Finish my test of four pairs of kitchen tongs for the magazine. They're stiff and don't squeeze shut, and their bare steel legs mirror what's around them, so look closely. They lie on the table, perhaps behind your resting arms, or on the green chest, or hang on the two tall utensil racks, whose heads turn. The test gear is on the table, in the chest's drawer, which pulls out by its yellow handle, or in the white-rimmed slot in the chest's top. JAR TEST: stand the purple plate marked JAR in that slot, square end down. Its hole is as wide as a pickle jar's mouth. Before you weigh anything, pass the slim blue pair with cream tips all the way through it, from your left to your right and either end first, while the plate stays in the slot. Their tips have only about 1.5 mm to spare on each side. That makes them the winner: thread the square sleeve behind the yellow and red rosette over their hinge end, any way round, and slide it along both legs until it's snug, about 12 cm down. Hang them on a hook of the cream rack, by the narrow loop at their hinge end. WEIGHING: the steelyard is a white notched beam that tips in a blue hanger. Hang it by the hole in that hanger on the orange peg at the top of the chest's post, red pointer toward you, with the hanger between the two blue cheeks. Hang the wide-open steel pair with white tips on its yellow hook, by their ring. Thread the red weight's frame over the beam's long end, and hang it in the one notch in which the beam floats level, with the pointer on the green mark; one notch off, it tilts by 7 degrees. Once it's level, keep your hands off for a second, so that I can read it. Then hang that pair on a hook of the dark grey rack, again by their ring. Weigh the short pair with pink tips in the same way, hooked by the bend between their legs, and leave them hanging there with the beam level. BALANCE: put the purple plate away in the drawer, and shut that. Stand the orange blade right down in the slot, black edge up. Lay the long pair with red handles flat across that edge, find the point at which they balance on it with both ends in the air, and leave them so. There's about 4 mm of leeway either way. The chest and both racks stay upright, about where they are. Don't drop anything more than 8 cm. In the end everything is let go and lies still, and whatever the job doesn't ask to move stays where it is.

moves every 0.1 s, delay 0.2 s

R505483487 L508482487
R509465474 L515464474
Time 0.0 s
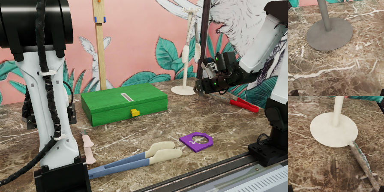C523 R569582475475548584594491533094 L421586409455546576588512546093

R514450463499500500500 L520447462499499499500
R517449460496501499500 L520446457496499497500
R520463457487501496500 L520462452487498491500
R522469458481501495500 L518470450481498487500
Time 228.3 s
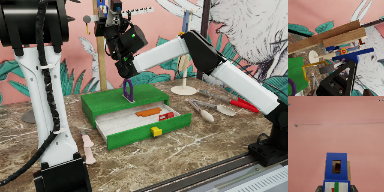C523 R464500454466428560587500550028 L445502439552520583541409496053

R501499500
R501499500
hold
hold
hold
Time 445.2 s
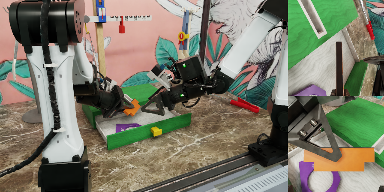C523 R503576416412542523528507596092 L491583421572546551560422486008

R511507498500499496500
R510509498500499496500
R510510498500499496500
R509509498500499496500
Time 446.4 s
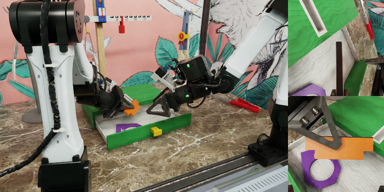C523 R507578415413545521527507596092 L491583420573546551560421486008

hold
hold
R500502495497506497460 L493489504501495503494
R500505488494512494460 L486479508502490507494
R501507484492519491460 L475474515502484512494
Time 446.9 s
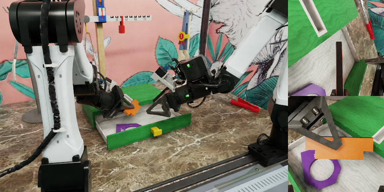C523 R507578415414545521527507596083 L491583420573547551560421487008

R501506482491522490460 L467473522502480516494
R504504487491526490464 L462481525500478518494
R509505490491529490484 L459491522497477519494
R513505490492530489500 L459496517495476520494
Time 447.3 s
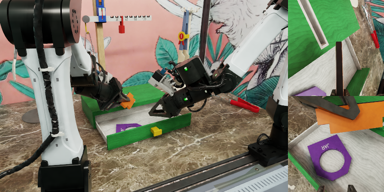C523 R507580407421554527538510592018 L486576424562552559568427493008

R515506489493530488500 L459496514495476521494
R517509489494530488500 L460492512495476522494
R519515489494530487500 L461489511496477522494
R523523489495530485500 L463487509496477523494
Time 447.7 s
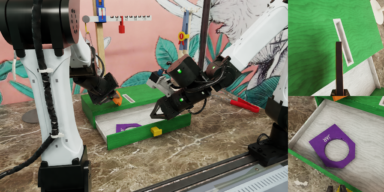C523 R508579401433564538558513581007 L475576429538564566580441512008

R524524489496530484500 L463486507496477523494
R522523491497529486500 L463486505495477523494
R520521493499526488500 L465487503496479521494
R519517498501521490500 L470490501496482518494
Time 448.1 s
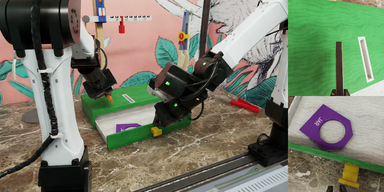C523 R510584394452575545576510564007 L467575432513573567586458530008

R515515502502514493500 L478496499497487513494
R510512506504509496500 L485499499497491509494
R505510506504506497500 L489500500498494506494
R503511507505504498500 L492499501499496504494
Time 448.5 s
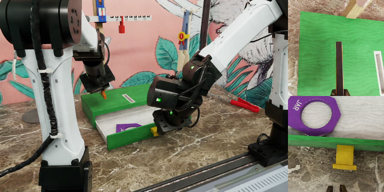C523 R514589392466580549586506550007 L461572432493575565586471542008

R502512507505503498500 L494497502500497504494
R501512507505503499500 L494497503501497503494
R503513507505503498500 L495497503501498503494
R504511507505502497500 L497498502
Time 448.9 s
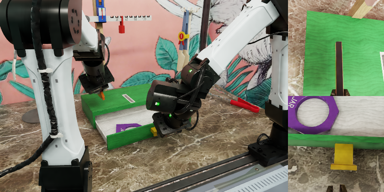C523 R513591392467581549587506549007 L459572432490576564586474544008

R505508506505502497500 L499498502
R505506506505502498500 L500498501
R505506507505502497500
R506506507505502497500
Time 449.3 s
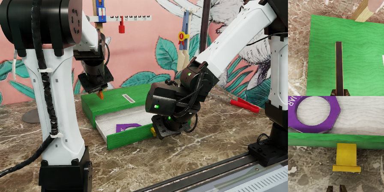C523 R513593392467580549587506549007 L458572432487576564585476546008

R505505507505502497500
R505505506504502497500
R504503504503502498500
R503501503
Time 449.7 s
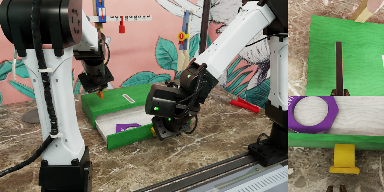C523 R513594393468580551587504548007 L458572432487576564585476546008

R502500501
hold
hold
hold
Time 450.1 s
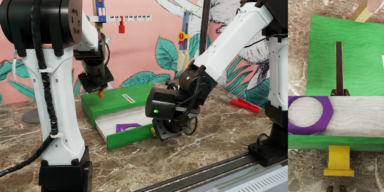C523 R514594394470579554588502547007 L458572432487576564585476546008

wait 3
R496499504
R493499509
R491499513
R487498515
